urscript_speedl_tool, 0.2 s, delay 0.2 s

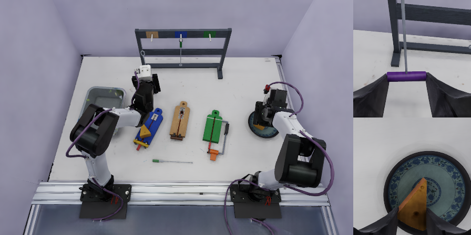R 372 916 451, 10 86 49, 98 -2 -18, 41. L -136 830 627, -7 12 99, 99 -7 8, 55. Camera 966, -1 89 46, 100 1 0

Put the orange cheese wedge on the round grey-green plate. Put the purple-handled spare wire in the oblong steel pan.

speedl(in_tool([0.003, 0.000, -0.003, 0.02, -0.02, 0.00]), a=5) # right
rq_move(255) # right
speedl(in_tool([-0.042, -0.034, -0.034, 0.18, -0.63, -0.14]), a=5) # left
rq_move(210) # left
